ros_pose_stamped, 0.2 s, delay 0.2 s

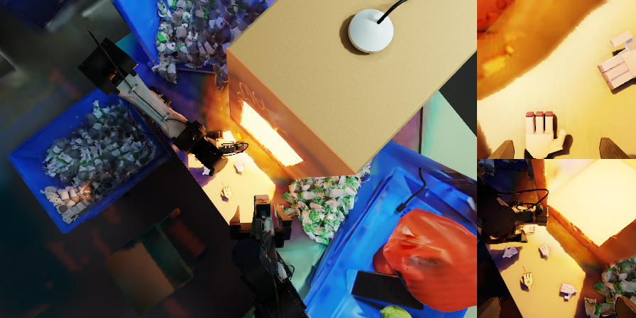R 73 -130 294, 40 58 -71, 82 -57 0, 92. L 89 76 29, 28 -20 -94, -58 -82 1, 68. Camera 79 -42 974, 4 6 -100, 80 -60 0
right_pose: {position: {x: 0.0732, y: -0.1296, z: 0.2942}, orientation: {x: -0.817, y: -0.430, z: -0.339, w: 0.178}}
right_gripper: {position: 0.0922}
left_pose: {position: {x: 0.0892, y: 0.0759, z: 0.0294}, orientation: {x: 0.939, y: -0.297, z: 0.165, w: 0.057}}
left_gripper: {position: 0.0681}

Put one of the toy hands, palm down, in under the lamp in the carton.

right_pose: {position: {x: 0.0733, y: -0.1297, z: 0.2943}, orientation: {x: -0.818, y: -0.431, z: -0.339, w: 0.177}}
left_pose: {position: {x: 0.0956, y: 0.0792, z: 0.0158}, orientation: {x: 0.938, y: -0.301, z: 0.162, w: 0.049}}
left_gripper: {position: 0.0674}
